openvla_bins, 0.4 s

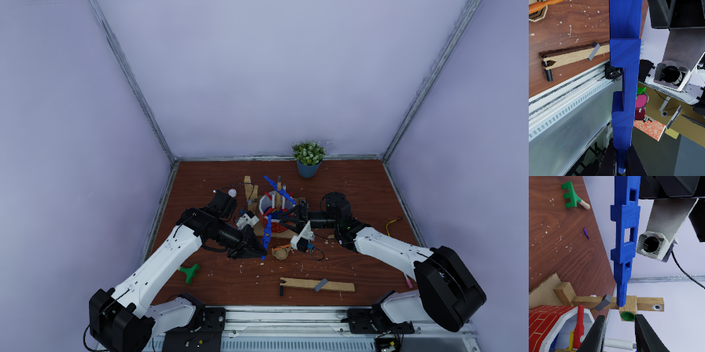R 60 147 751, -96 5 26, -20 -78 -59, 29. L -6 227 658, 83 50 23, 53 -61 -59, 10. Camera 895, -3 -64 -77

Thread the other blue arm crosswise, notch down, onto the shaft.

128 128 128 128 127 128 80 128 128 128 128 128 128 0
